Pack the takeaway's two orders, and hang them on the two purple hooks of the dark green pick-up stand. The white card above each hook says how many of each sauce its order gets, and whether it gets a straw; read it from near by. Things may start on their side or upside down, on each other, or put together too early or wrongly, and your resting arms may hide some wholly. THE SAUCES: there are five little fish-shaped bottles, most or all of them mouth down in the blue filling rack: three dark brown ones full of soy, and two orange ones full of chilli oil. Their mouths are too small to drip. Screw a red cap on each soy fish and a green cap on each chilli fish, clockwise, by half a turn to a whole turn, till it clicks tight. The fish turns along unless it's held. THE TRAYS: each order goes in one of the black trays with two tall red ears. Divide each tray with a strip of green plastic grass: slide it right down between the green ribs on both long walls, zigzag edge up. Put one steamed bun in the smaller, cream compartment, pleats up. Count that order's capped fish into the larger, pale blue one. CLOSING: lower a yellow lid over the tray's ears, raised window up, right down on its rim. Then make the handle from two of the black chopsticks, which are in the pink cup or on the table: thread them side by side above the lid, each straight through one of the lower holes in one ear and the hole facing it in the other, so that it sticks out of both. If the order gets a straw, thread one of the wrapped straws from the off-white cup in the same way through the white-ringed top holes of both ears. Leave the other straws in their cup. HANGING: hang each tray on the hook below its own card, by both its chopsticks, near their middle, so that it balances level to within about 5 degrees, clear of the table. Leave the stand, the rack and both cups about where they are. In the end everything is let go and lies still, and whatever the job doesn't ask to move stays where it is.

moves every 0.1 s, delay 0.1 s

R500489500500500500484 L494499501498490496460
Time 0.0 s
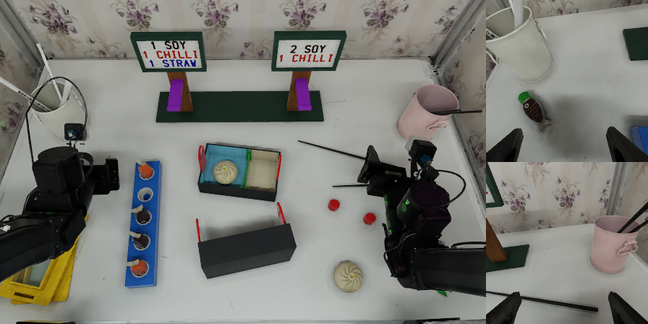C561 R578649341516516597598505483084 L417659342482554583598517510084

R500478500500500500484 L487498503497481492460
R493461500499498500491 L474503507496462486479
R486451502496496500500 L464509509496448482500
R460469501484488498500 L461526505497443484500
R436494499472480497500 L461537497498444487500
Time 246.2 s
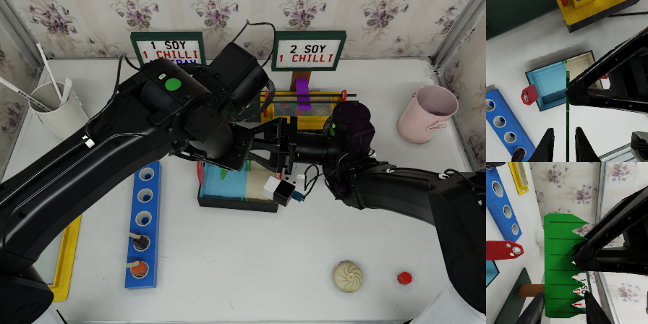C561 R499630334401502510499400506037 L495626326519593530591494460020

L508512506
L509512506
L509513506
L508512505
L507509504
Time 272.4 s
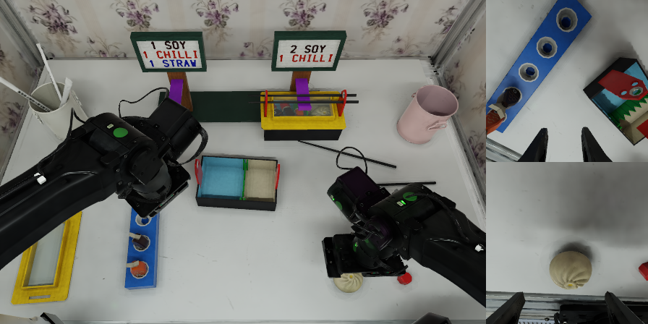C561 R551663283500600495600500503077 L457647311497599517561488579033

R504497496497503499500 L463525457484463493500
R503498497497503499500 L484516472489478494500
R502498498 L496509482493489496500
L502502490496495496500
L503501491497498497500
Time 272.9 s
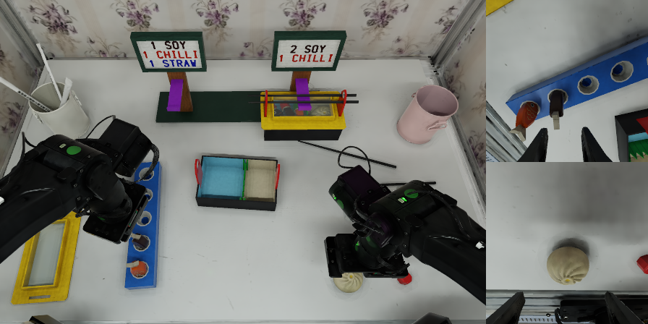C561 R552662282501600492600499500077 L447652303498600505533496594033

L502501491497499498500
L501501491497499498500
L501502492
L500502493
L499501495
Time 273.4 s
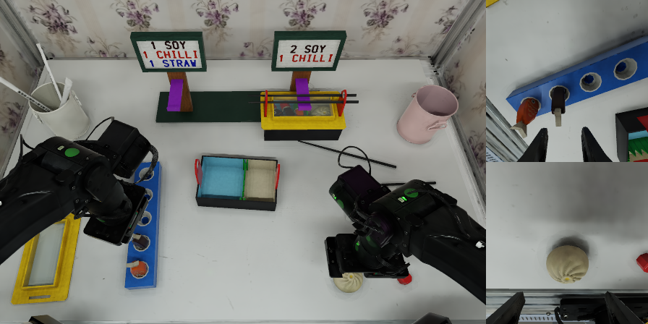C561 R552662282501600491600499499077 L448653301501600504531496595033

L499500497
L499500498
hold
hold
hold
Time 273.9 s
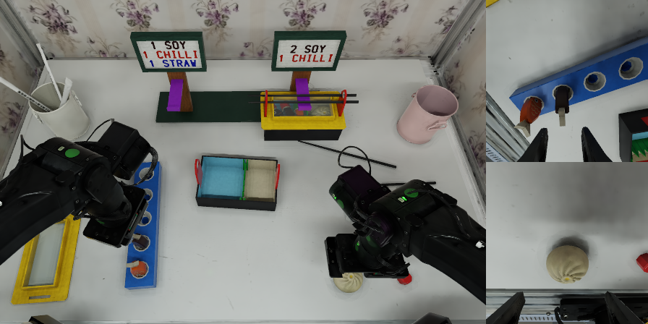C561 R552662283500600492600499499077 L447653300500600502531498595033

hold
R501506501501499500500
R501511501
R501519500500498500500
R502524498
R502524498
R501517500
R500514500
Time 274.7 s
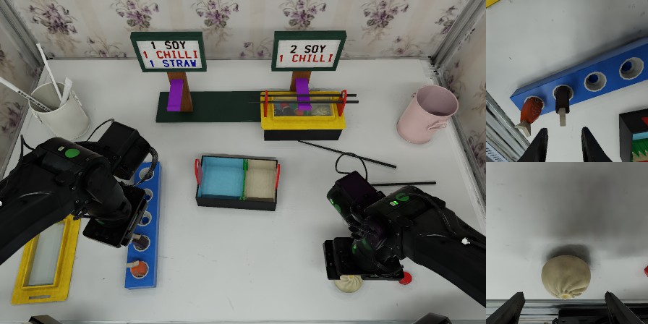C561 R552668282501600491600499500077 L447653300500600502531498595033

R500513499
R501514497
R501514497
R500512497
R500512497
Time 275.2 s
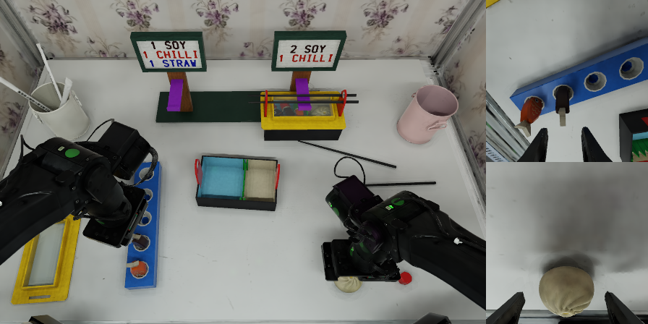C561 R552672283501600492600499500077 L447653300500600502531498595033

R501512497
R501510497
R501507497
R501505496
R501505496
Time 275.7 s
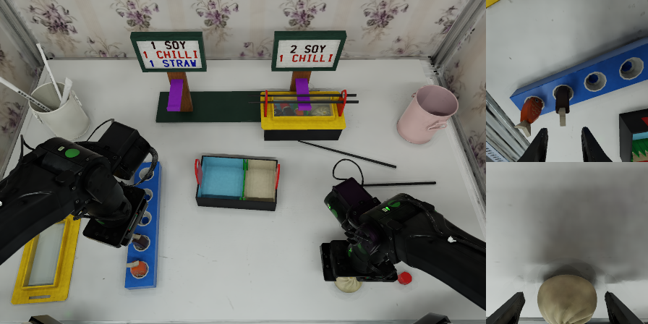C561 R552673283500600492600500500077 L447653300500600502531498595033

R502505495
R502505495
R502503496
R500501498
hold
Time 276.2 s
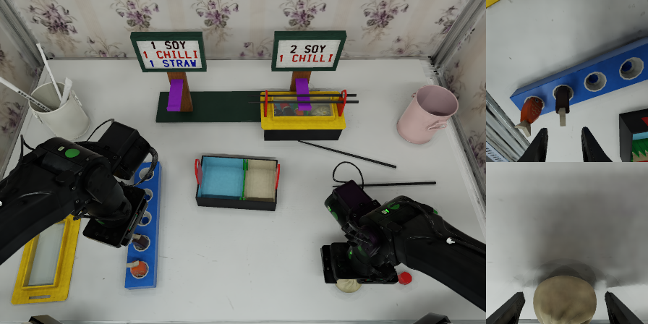C561 R552674282501600491600499500077 L447653300500600502531498595033

hold
R500500500500499500495
R500500500501499500495
R500500500501499500494
R500500500500500500494
R499499500500500501494
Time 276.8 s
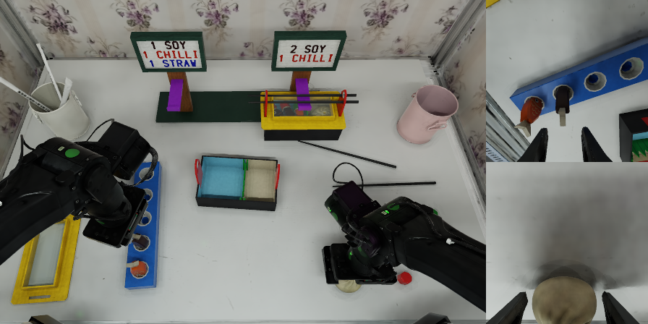C561 R552675282501600491600499500069 L447653300500600502531498595033

R499499501501500501494
R499499501501500500494
R500499501500500500494
R500500500500500500494
R500500500500500500494
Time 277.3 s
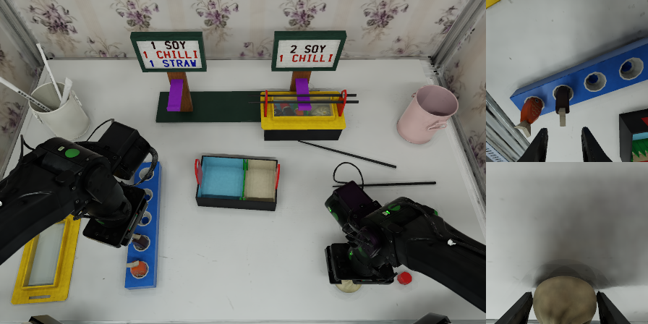C561 R552674282500600492600500501058 L447653300500600502531498595033

R500500500500500500494
R500500500500500500494
R500500500500500500494
R500500500500500500494
R500500500500500500494
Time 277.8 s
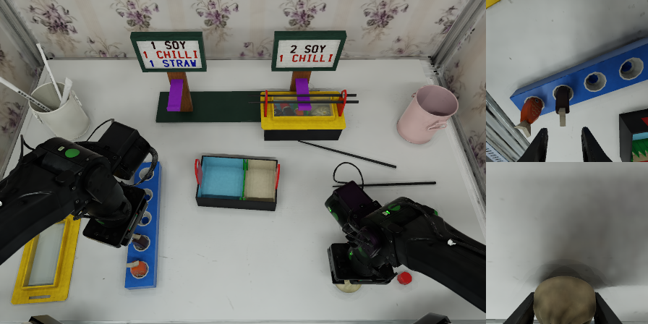C561 R552674282500600492600500501050 L447653300500600502531498595033

R500500500500500500494
R500500500500500500495
R500500500500500500507
R500490500
R500480500
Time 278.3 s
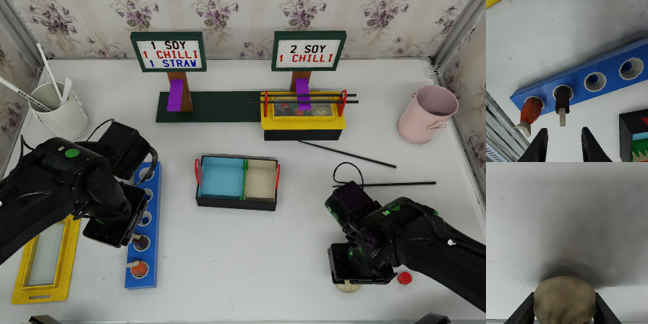C561 R552674282500600492600500501049 L447653300500600502531498595033

R494460507500494500500
R487443514500488500500
R477433524499476499500
R472432527497468496500
R469440530498461494500
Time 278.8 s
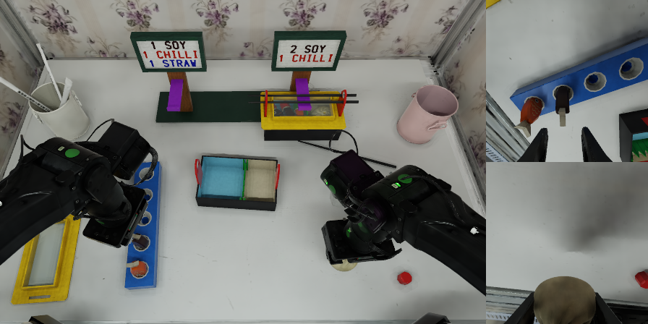C561 R543652293498600497598503519049 L447653300500600502531498595033

R469445532500457494500
R468457537505452496500
R464465544510449497500
R458481551518444498500
R451490559524441499500
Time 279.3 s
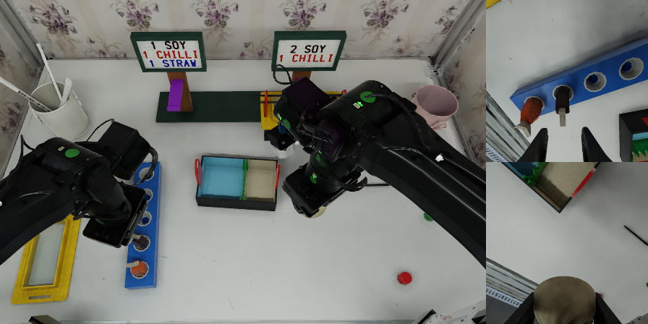C561 R526634310497600508572497569049 L447653300500600502531498595033

R449502561524443498500
R447509566525446497500
R458531553509458490500
R469550539496469483500
R483560522484481479500
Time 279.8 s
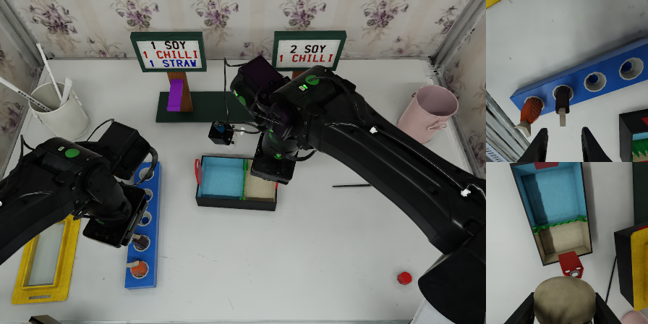C561 R510642331494598520520481596049 L447653300500600502531498595033

R497564505477489477500
R506544495482494482500
R509524492489497488500
R509519491494498493500
R504524496498499497500
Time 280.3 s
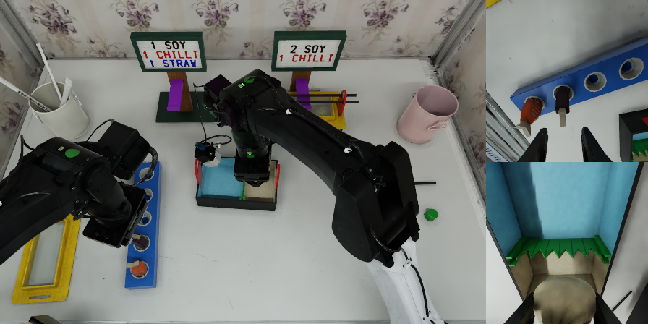C561 R508660333511599502509497600049 L447653300500600502531498595033

R503533497498499497500
R501535500
R497526503
R497523503
R498517502
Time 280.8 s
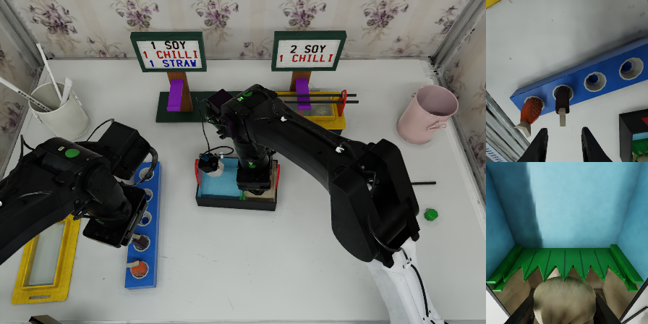C561 R509669332512599500509499600049 L447653300500600502531498595033

R500514500
R501512499
R502511498
R502510498
R502510498
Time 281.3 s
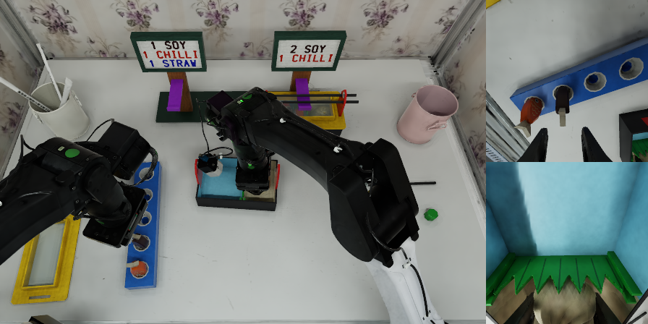C561 R508670333511599501509498600049 L447653300500600502531498595033

R502509498
R501506498
R501502499
hold
hold
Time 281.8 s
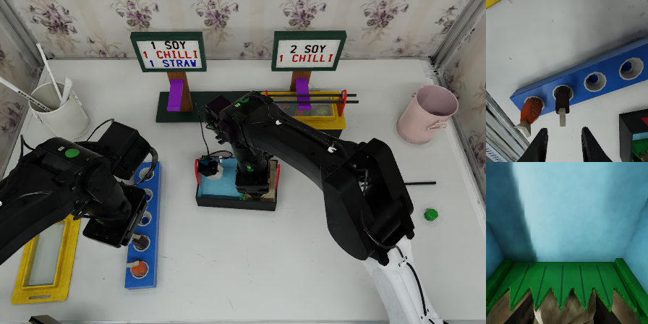C561 R509673332513599500508499600049 L447653300500600502531498595033

hold
R500500500500500500517
R500500500500500500517
R500500500500500500511
hold
hold
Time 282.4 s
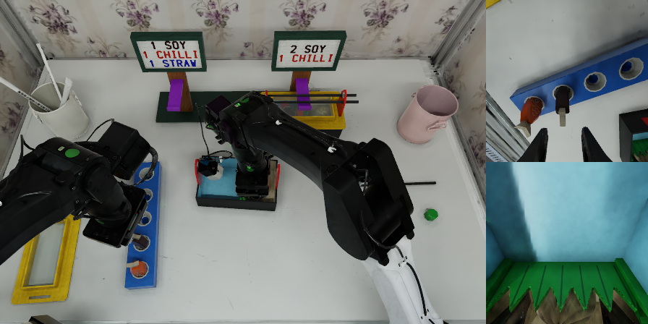C561 R509672332513599500508499600066 L447653300500600502531498595033

hold
R500490499
R501480499
R501461499501500501500
R499443501503500503500
R499432501511500510500
R501426499517500516500
R508427494523504521500
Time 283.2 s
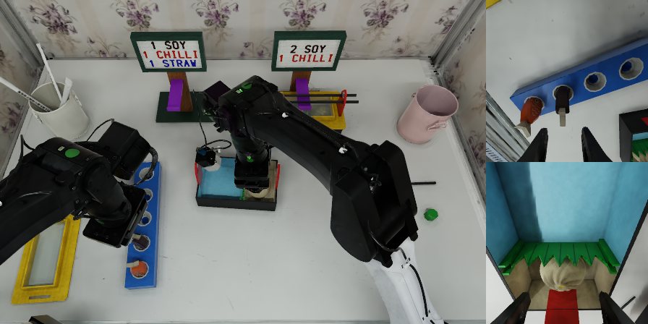C561 R509659331509599504508495600066 L447653300500600502531498595033

R509431497527508526500
R525451489518520520500
R539467483508531515500
R554482475497542509500
R567490465489548505500
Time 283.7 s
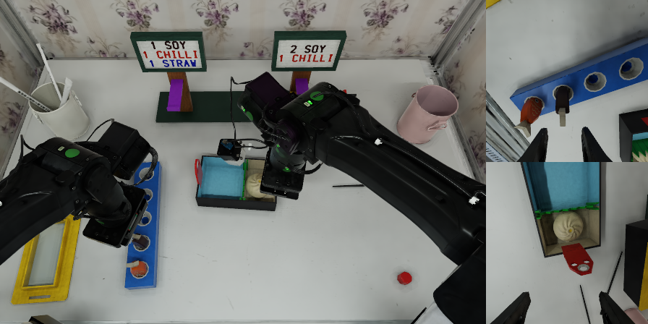C561 R523643321497598521530481593066 L447653300500600502531498595033

R572495457486551503500
R574497451485551501500
R571507449488550502500
R568515450491549502500
R563528453496547504500
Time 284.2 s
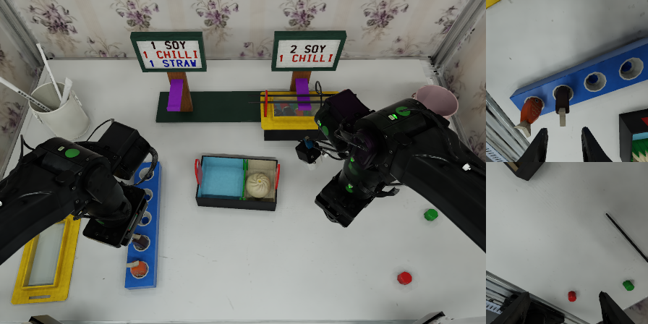C561 R555647301506600500583495555066 L447653300500600502531498595033

R559535459501545505500
R554540466505541505500
R550541474508539505500
R536532487510529504500
R526522497510521503500
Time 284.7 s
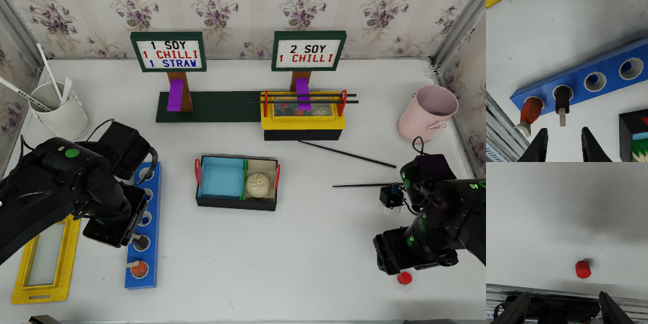C561 R577664283503600494600498508066 L447653300500600502531498595033

R511509508510510502500
R504502511508504502500
R501498511507501501500
R500497508506501501500
R500497507505501501500
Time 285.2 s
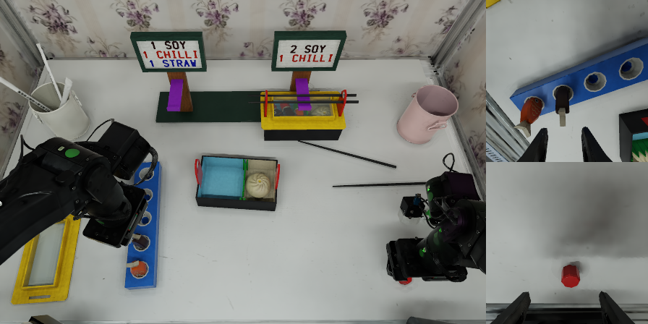C561 R579666283502600498600498501066 L447653300500600502531498595033

R500497506504501501500
R500498504503501501500
R500498503
R500499502
hold
